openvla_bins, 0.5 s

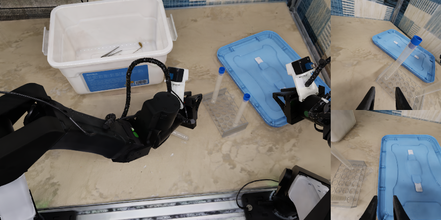R 301 -41 716, -35 -36 86, 90 -37 22, 24. L 74 -34 722, 58 -48 66, 81 24 -54, 30. Camera 714, 0 -51 -86

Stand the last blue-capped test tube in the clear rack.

128 128 128 128 128 128 66 116 134 127 75 107 88 83
